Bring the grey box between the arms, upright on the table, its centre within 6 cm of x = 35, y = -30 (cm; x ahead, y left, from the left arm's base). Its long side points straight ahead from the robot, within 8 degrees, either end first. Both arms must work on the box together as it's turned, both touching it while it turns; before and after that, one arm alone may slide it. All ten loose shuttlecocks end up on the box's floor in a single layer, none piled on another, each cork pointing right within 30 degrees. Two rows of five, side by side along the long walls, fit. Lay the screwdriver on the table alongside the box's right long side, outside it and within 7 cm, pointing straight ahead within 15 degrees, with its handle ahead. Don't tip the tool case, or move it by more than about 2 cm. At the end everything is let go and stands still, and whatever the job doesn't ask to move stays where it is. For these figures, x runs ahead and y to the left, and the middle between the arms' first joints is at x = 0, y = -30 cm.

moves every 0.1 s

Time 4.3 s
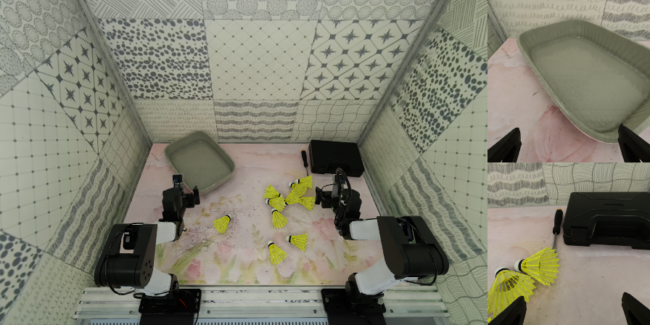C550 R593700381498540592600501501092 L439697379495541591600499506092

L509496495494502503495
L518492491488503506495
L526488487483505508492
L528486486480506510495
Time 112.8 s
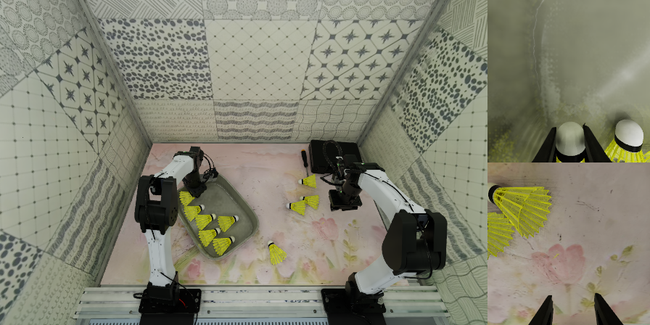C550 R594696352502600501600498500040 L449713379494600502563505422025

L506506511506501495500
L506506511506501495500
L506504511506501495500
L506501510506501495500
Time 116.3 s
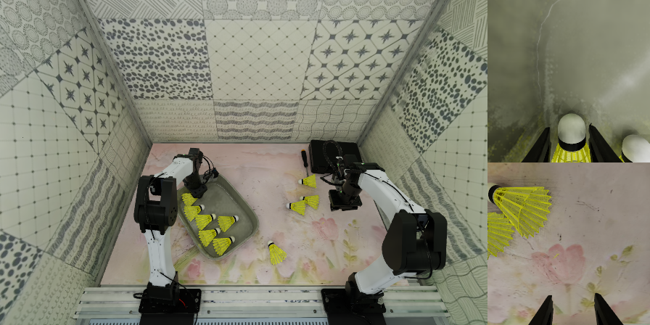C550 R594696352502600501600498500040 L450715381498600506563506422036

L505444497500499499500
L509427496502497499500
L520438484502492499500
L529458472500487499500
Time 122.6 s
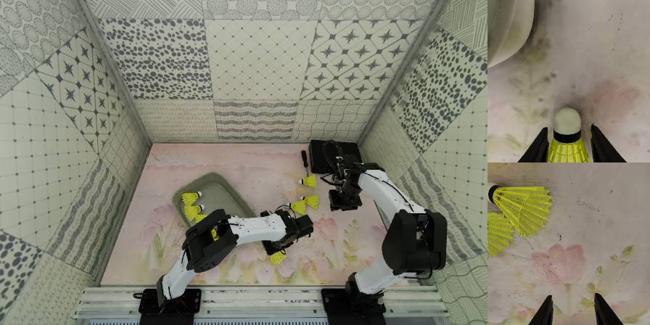C550 R594696352502600501600498500040 L530716325494599515592500539040

L496511504500501500495
L496509504500501500495
L496507504500501500493
L496507504
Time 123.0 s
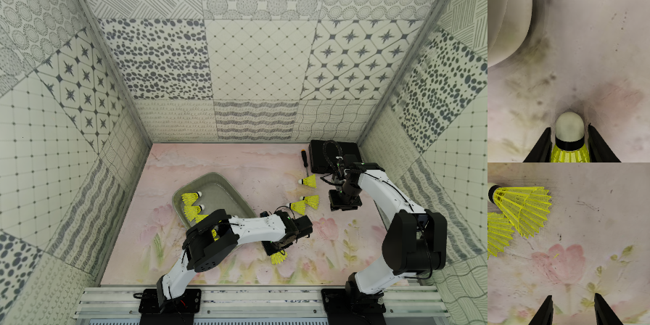C550 R594696352502600501600498500040 L530717325494599515592500539034

L496506504
L496505503
L498503502
hold
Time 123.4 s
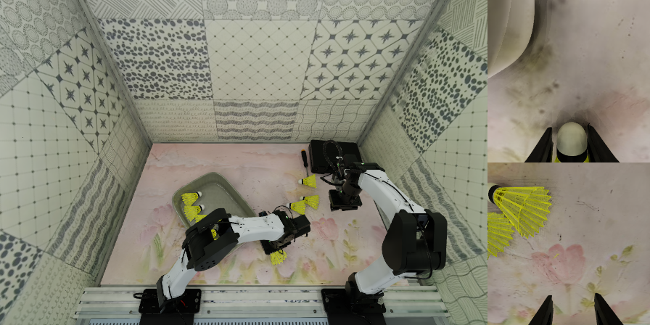C550 R594696352502600501600498500040 L529719326494599515592500539033

L501500500500501500495
L500500499500500500495
L500500499500500501492
L500500499500500501492
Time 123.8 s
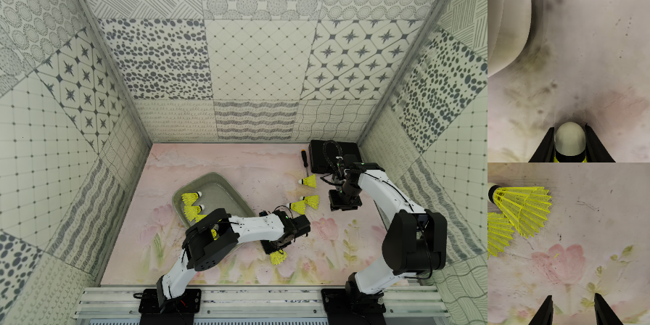C550 R594696352502600501600498500040 L529719326494599515592500538028

L500500499500500501495
L500500499500500500495
L500500500500500500506
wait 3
L500485500
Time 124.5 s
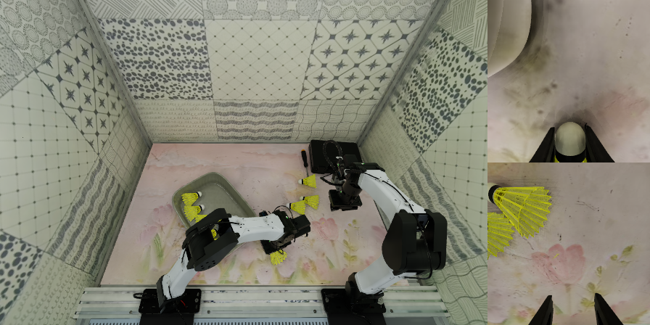C550 R594696352502600501600498500040 L529719326494599515592500538028

L499470500
L499448501
L498430502500501499500
L487427510501508500500
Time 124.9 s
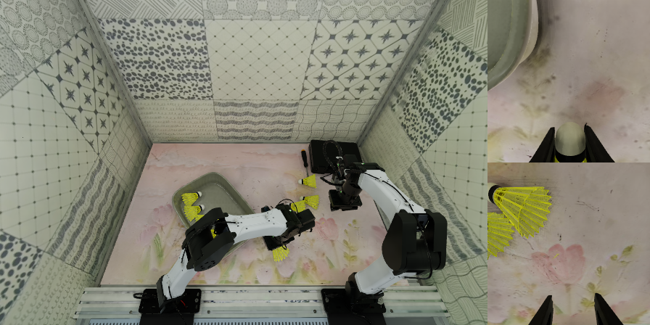C550 R594696352502600501600498500040 L531708327493599515593501537028

L475431518502515501500
L464451526502521503500
L461469532503525505500
L464482533503528504500
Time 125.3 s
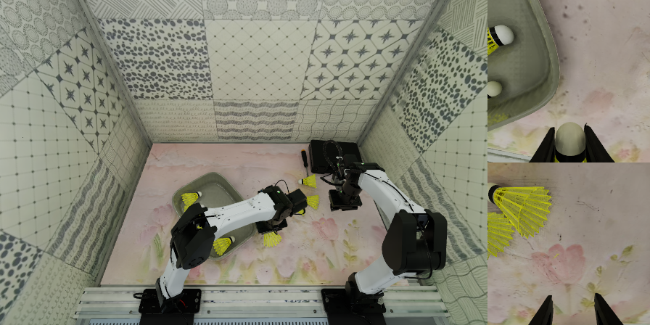C550 R594696352502600501600498500040 L522695336493598517598503522028

L466490532504530505500
L471490534505531503500
L475488537506532501500
L477486538507532500500
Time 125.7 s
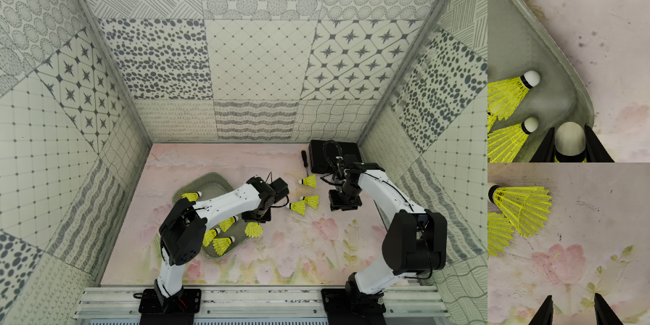C550 R594696352502600501600498500040 L510697346490598519599511495028

L477486539507532500500
L478487539508532500500
L478487539508532501500
L478487539508532501500
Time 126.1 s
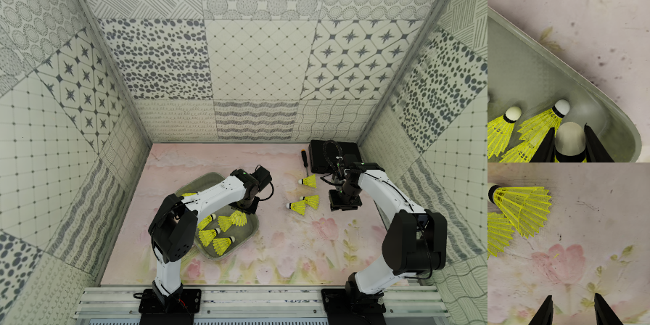C550 R594696352502600501600498500040 L499698356491597522594515469028

L479486540509532501500
L479486540509532501500
L480485539509532502500
L481485539509532502500
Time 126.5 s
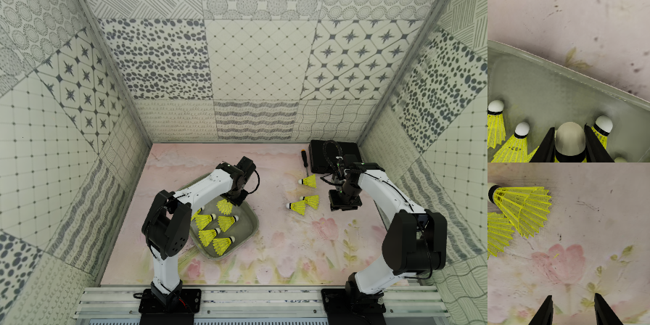C550 R594696352502600501600498500040 L489698367492596526581522445028

L482485539509532502500
L482486540509532502500
L482487540509532502500
L483490541509531503500
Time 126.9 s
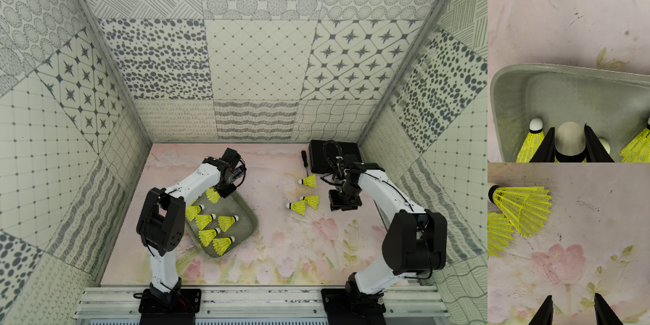C550 R594696352502600501600498500040 L479697378493595532562529427028

L484493543509531503500
L494494534508524501500
L497503532508522500500
L499509532509521500500
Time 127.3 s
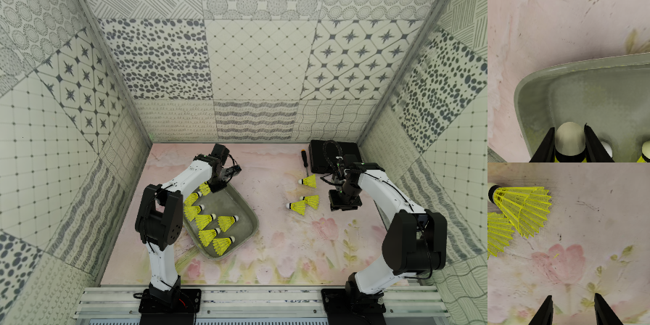C550 R594696352502600501600498500040 L472700385494594535543534416028

L501509529508518498500
L500517522506513498500
L504518516506510497500
L508512512506507495500
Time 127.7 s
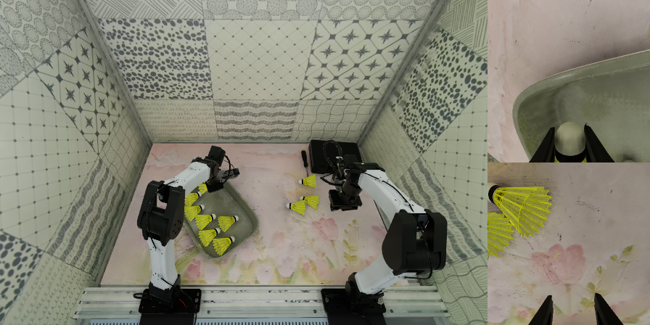C550 R594696352502600501600498500040 L469707389495593536533536413028

L510511512506505495500
L509508513506504494500
L509509512505503494500
L508507510504502494500
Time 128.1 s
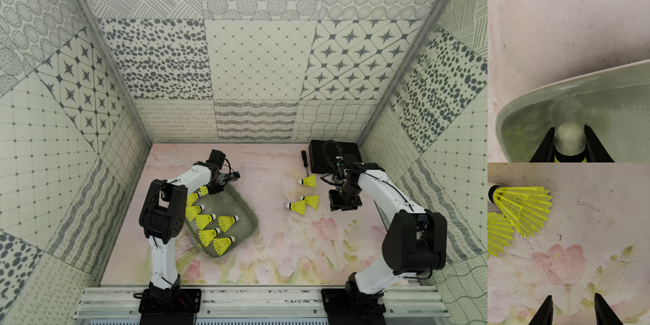C550 R594696352502600501600498500040 L469712390496593537530537412028

L508506509504502494500
L507504509505502494500
L507504508505502494500
L507505508504501494500
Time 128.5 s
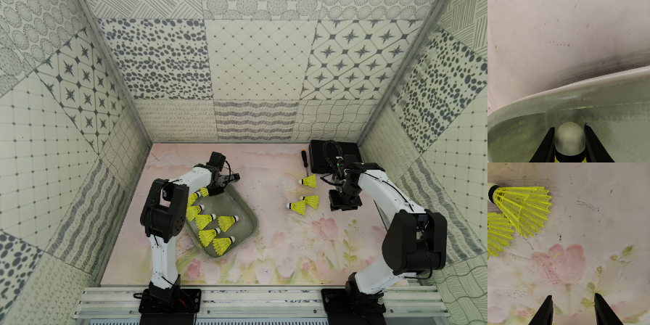C550 R594696352502600501600498500040 L469715390497592538530537412028

L507505508504501494500
L508504508504501494500
L507501508504501494500
L507498508504501494500
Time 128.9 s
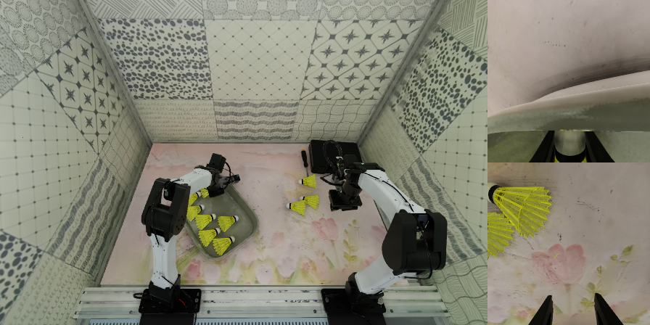C550 R594696352502600501600498500040 L470717390497592538530537412028

L507497508504502494500
L507497507503502495500
L507497506503501495500
L507497506503501495500
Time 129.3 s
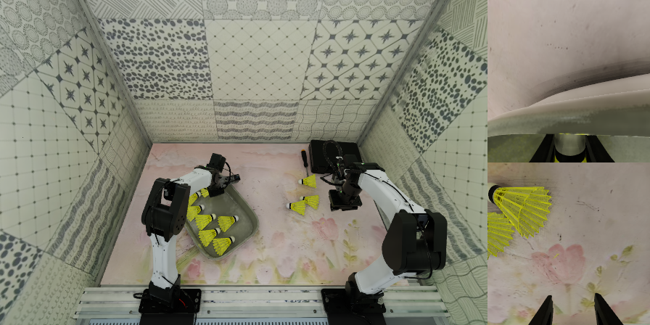C550 R594696352502600501600498500040 L470717391498592539530538413028

L506497506503501495500
L504498504502501496500
L502498502
L501498501
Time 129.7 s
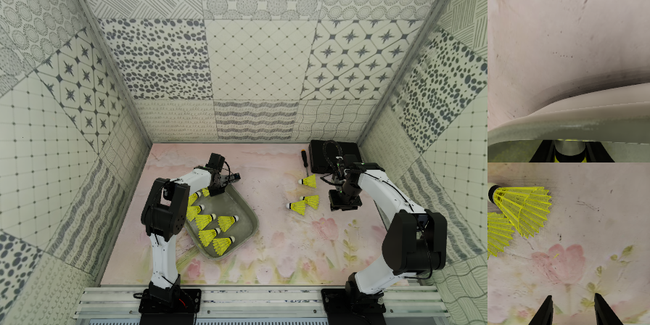C550 R594696352502600501600498500040 L471716392502591541531538413028

L501498500
hold
hold
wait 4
L500499500500500501514
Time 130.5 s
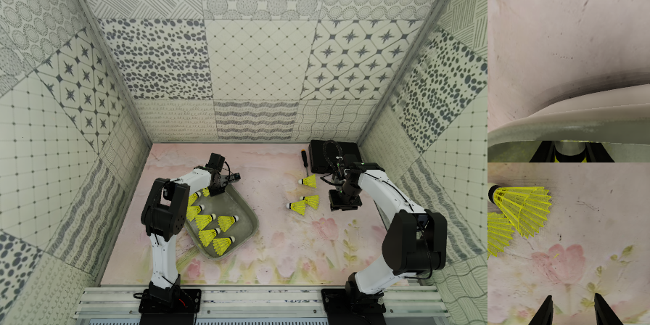C550 R594696352502600501600498500040 L471716392502591541531538413030

L500499500500500501509
hold
L500501497
L500500498
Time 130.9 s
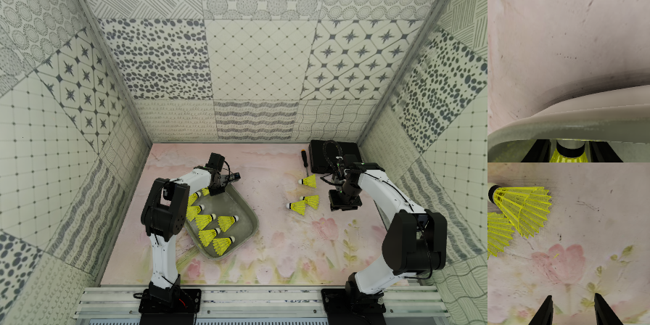C550 R594696352502600502600498500040 L471716393502591542531539414037

L500500498
L500500498
R493501503500494501500 L499485496
R486501505500487502500 L499470494
R487501506500488502500 L499469496
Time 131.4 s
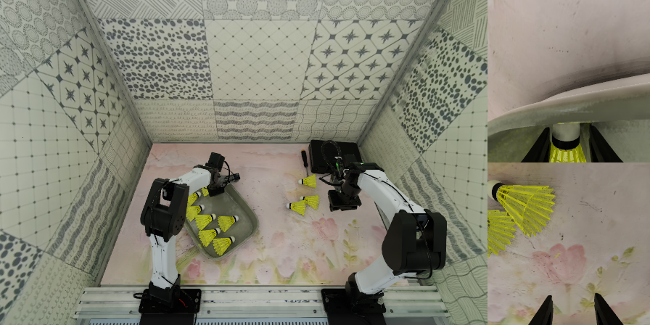C550 R593696352501600502600499504040 L470715390501593538531536412037

R484501508500485502500 L499457499503500499500
R484501510501485502500 L498450500504500499500
R482501510501483502500 L497446498504500499500
R480502510501482503500 L486450493503500499500
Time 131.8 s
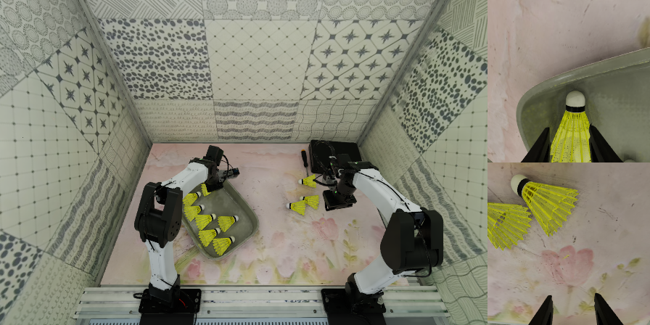C550 R588696353500600502598500519040 L470703389501592538531536412037

R480501511501481503500 L476458488501500499500
R480502512501481503500 L469468484499500499500
R480502512501481503500 L462480484498500500500
R480502512501481503500 L462490483497501500500
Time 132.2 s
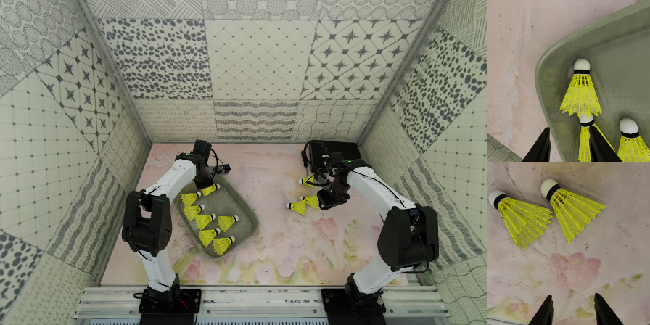C550 R583696355498600502594501535040 L460693384500593537532535412037

R479502511501481503500 L461498481496502500500
R479501511502481503500 L461501480496502499500
R479501511502481503500 L462500481497503499500
R479502511502481503500 L463498482498503499500
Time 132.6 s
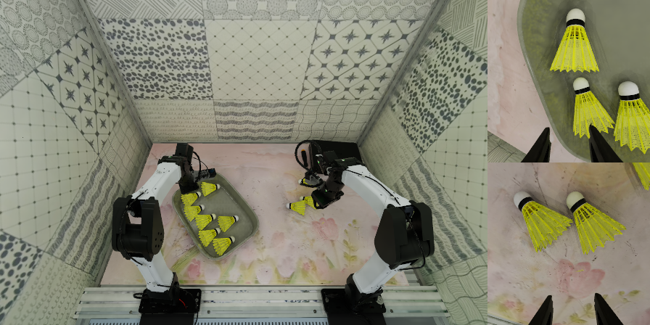C550 R577696357496600503586502551040 L445695378499595530534529410037

R479502511502481503500 L463497483499504499500
R478503511501481503500 L463498483498504499500
R478502511502481504500 L463499482498504499500
R478503511502481504500 L464500482498504499500
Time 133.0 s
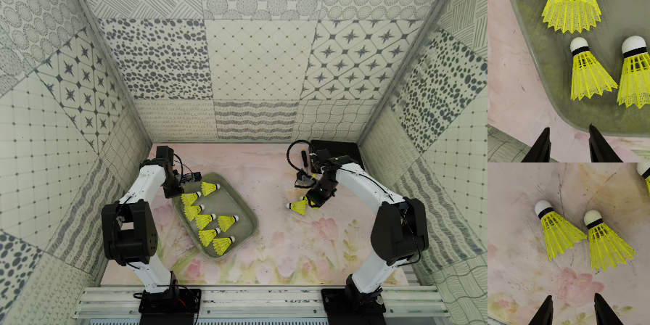C550 R572696360494600504576503565040 L432695372499596526534525409037

R479503510502481503500 L464500481498504499500
R478503510502481503500 L464499481498504499500
R477504511502480503500 L464499482498504499505
R477505511502480504500 L467500483498504499505
